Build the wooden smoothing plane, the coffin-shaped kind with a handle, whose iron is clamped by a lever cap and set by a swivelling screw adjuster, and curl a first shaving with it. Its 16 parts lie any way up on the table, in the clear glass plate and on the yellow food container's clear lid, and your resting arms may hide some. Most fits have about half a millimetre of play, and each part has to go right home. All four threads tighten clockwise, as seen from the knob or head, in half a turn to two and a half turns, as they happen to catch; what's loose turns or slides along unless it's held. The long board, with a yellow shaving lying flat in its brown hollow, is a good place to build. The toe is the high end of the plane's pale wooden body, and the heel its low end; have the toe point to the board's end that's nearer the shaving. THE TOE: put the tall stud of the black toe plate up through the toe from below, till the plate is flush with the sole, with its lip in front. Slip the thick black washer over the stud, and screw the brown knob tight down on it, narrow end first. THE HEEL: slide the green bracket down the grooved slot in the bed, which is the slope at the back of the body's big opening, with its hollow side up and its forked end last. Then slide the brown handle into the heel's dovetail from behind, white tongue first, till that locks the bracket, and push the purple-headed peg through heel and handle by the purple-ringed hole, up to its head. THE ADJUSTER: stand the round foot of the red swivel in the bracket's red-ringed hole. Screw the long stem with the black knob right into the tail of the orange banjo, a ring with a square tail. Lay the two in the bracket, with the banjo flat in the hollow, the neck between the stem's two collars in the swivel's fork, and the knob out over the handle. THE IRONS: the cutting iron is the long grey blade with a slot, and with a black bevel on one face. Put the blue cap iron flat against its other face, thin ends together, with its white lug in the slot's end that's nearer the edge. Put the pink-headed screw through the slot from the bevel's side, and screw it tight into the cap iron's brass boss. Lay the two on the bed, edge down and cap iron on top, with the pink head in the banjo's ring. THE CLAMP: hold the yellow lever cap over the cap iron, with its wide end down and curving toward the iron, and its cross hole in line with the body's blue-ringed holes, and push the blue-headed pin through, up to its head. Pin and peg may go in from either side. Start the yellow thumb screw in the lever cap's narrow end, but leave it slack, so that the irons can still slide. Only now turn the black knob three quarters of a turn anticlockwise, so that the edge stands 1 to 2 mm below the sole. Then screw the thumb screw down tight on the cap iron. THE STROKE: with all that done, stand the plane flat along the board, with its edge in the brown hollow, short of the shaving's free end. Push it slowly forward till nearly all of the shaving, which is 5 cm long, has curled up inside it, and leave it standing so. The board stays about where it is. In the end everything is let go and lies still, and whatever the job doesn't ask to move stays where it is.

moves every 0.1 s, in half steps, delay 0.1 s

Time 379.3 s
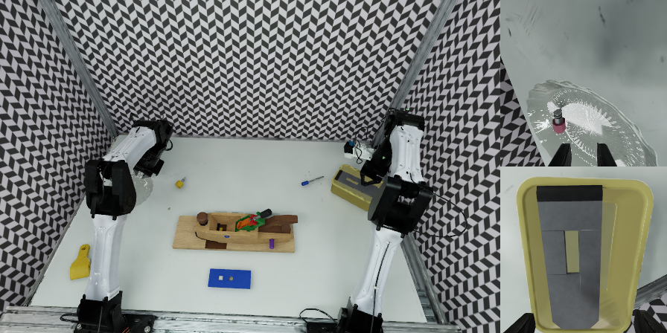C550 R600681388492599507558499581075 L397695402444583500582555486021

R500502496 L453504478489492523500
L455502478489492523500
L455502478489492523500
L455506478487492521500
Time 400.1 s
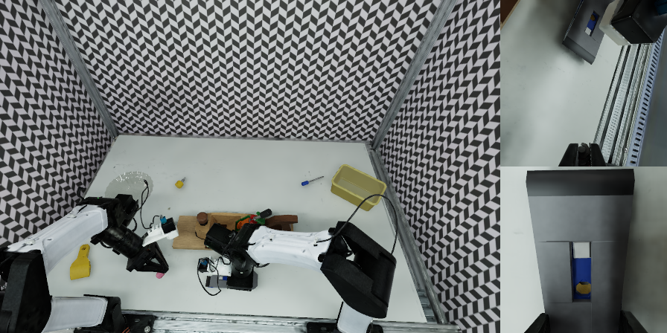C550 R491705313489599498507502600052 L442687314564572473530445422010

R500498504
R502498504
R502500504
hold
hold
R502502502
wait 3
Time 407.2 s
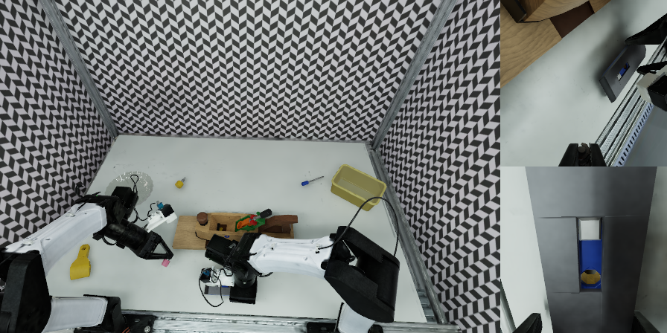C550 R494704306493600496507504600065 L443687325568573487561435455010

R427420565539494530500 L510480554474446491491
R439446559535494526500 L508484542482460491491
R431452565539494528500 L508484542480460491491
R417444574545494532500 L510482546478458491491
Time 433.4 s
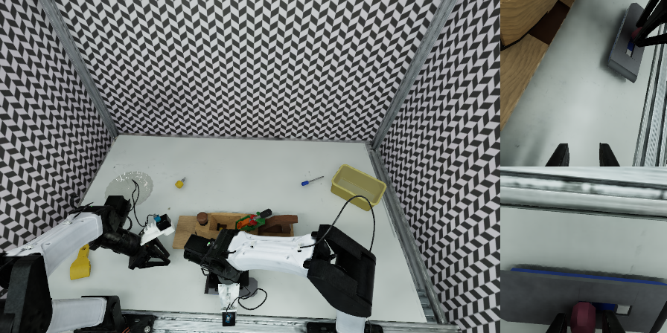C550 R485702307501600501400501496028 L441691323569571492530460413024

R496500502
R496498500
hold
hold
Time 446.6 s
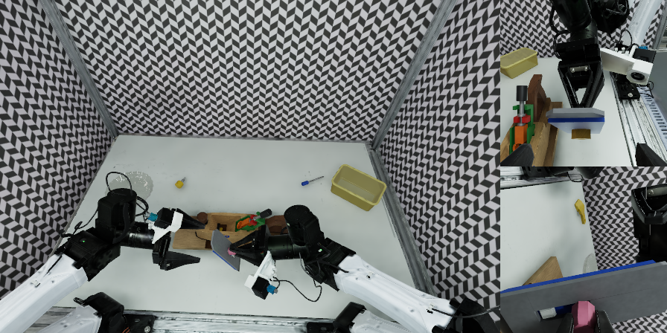C550 R487662317405531506471407520016 L471650317597523498497504400077

hold
hold
hold
hold
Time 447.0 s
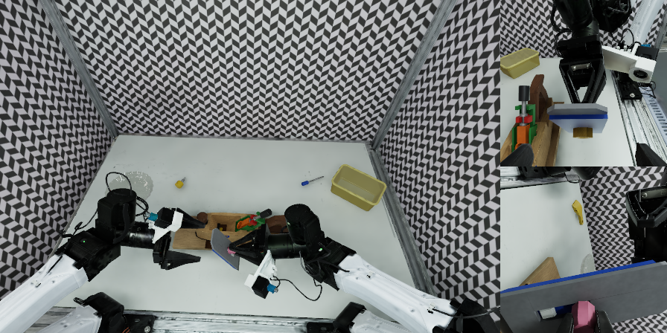C550 R487662317405531506471407521016 L471650317597523498497504400077

L510506502496504490495
L520512503491508480495
L526512505489508478500
L532498503493510478500
L530478501501508482500
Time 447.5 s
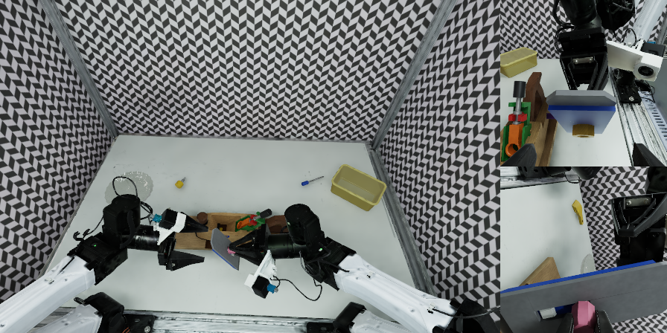C550 R487662317405531506471407521016 L474656319598517496497496400073

L526472497505506484500
L522474497506504490500
L520488499504502494500
L520496501
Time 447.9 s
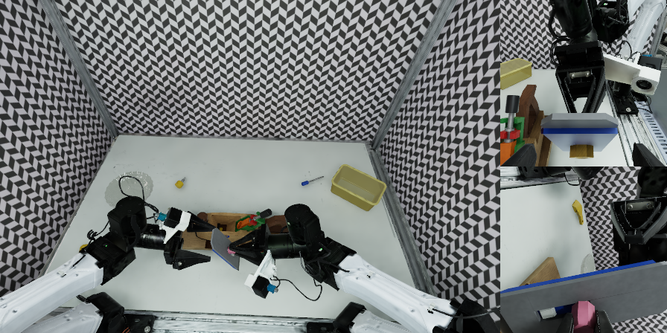C550 R487662317405531506471407521016 L477653318599511493493498400073

L520498503
L520500503
L520500503
L514500503
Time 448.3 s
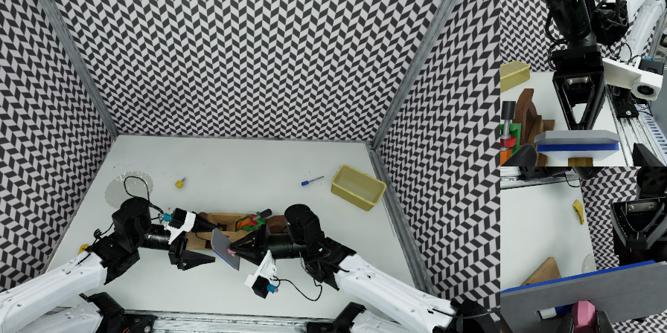C550 R487662317405531506471407521016 L480653318599511493493498400073

L510498506
L506498506
L504498504
L504498502
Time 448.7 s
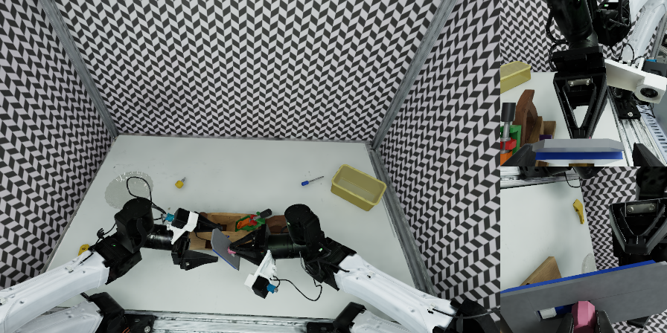C550 R487662317405531506470407521016 L481653318599511494494498400073

L504498500
hold
hold
hold
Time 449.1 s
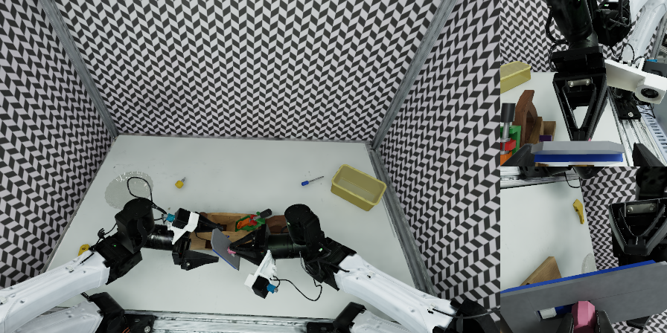C550 R487662317405531506470407521016 L481653318599511494494499400073

hold
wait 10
L500498502500500500460
L500498502500500500460
L500498502500500500460
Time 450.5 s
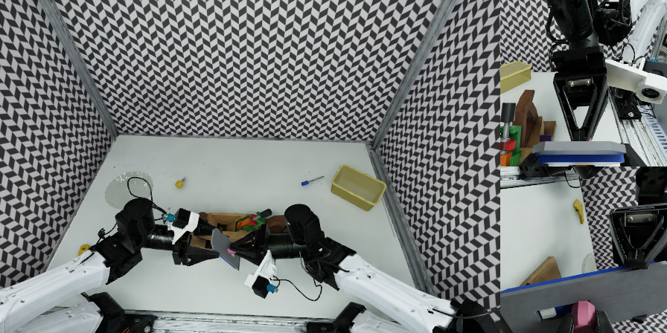C550 R487662317405531506470407521016 L481653318599511494494499400052

L500498500500500500460
L500498500500500500460
L500498500500500500460
hold
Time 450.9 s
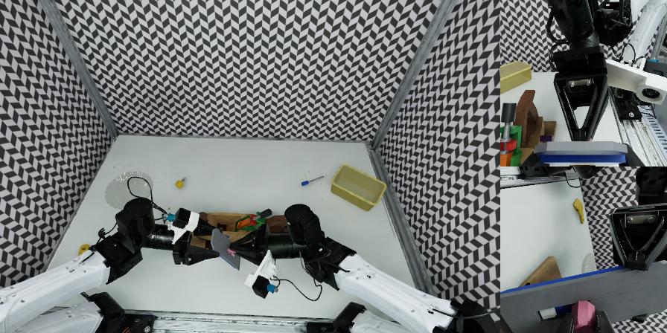C550 R487662317405531507471407521016 L481653318599511494494498400052

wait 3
R498500498498498496490
R498500498498498492490
R496500498497496488490
R496500498497496484490
R498502498497496484490
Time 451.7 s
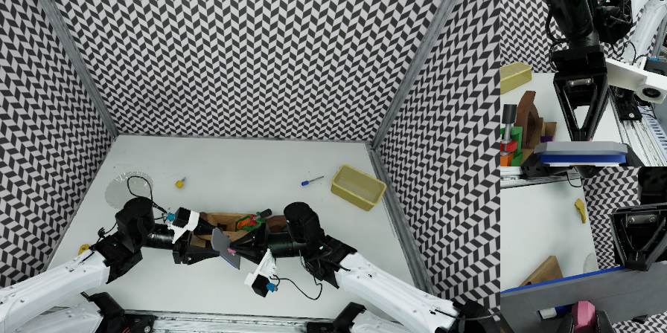C550 R487661317406535506467408522016 L481652318599511494494499400052

R498504498497496484490
R498506498456514490490 L498504498
R498508498414532496490 L498506498
R498508498378550499490 L498508498
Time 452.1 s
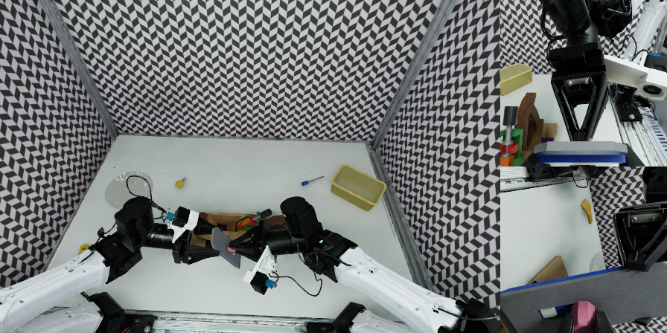C550 R487660318408539504465413535016 L481652318599510494494499400052

R498508498358558502490 L498508498
R498508498376552501490 L498508498
R498508498400542500490 L498508498
R498508500420534500490 L498508498
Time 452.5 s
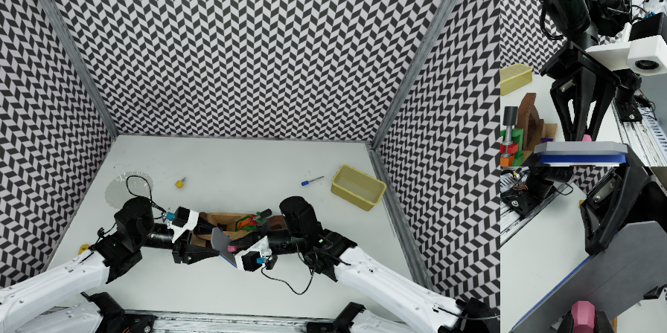C550 R487661318408539504481446582016 L481652318599510494494499400052

R498508498430528499490 L498508498
R498508498434526499490 L500508498
R500508498438524499490 L500508498
R500508500440524499490 L500508498
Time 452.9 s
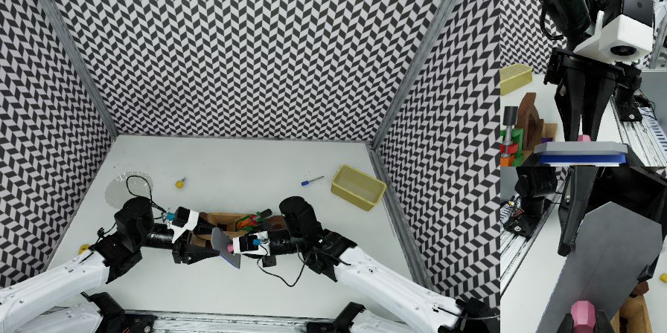C550 R487661318408539505493472596016 L481652318599510494494499400052

R500508500442524499490 L500508498
R500508498442524499490 L500508498
R500508498440524499490 L500506498
R500508500440524499490 L498506498
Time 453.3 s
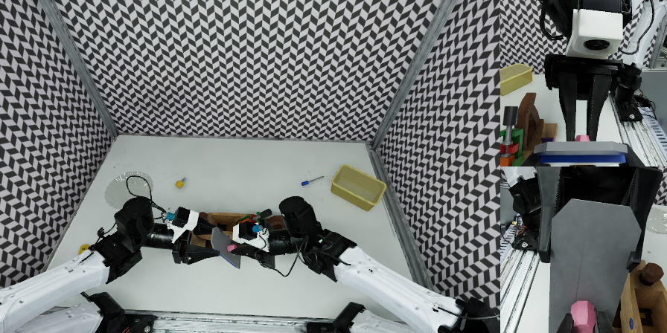C550 R487661318408539505503496600016 L481652318599510494494499400052

R500508500440524499490 L500506500
R500506500442524499490 L500506500
R500506498442524499490 L500504500
R500504500442524499490 L500504500
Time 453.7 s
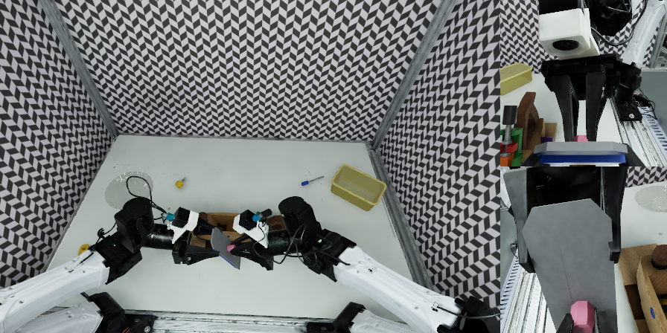C550 R487662318408539505514521597016 L481652318599510494494499400052

R500504500442524499490
R500504500442524499490
R500500500500500500490
R500500500500500500490
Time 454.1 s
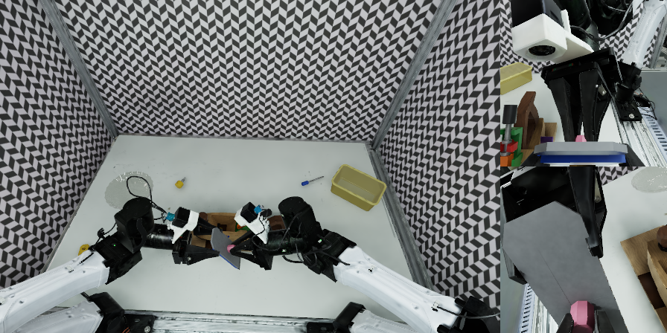C550 R487662318408539505521539590016 L481652318599510494494499400052

hold
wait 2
R500500498486506501490
R500500498472512501490
R500500500458518502490
